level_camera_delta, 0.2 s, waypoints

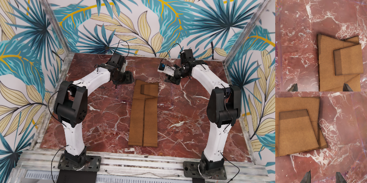R 188 765 591, -47 82 33, 27 -22 94, 34. L -41 775 575, 41 83 37, 91 -38 -15, 60. Camera 884, 2 84 54, 100 -2 0

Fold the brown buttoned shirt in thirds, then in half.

R437515531503502501501 L433474476512515524521
